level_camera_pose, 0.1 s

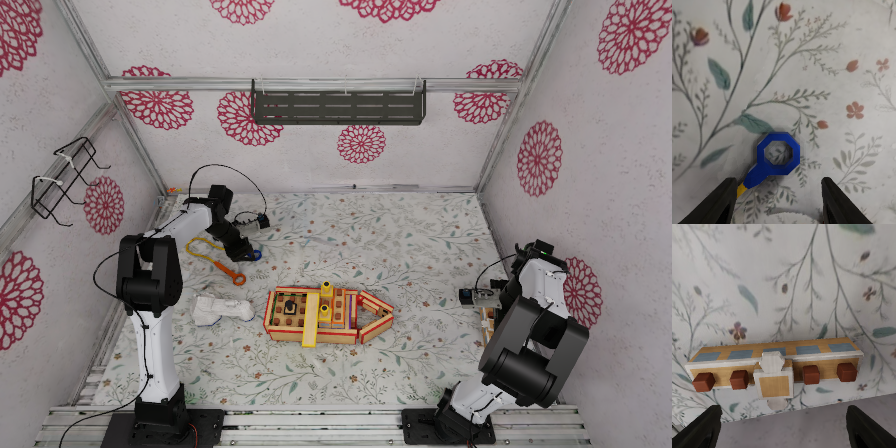R 397 809 357, 3 100 2, 21 -2 98, 91. L -278 847 593, 31 94 15, 44 0 -90, 61. Camera 890, -1 77 63, 100 1 0
R599702339503600502521498598091 L430712398531594515544500410061

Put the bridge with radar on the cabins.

R599703337500600500515500599092
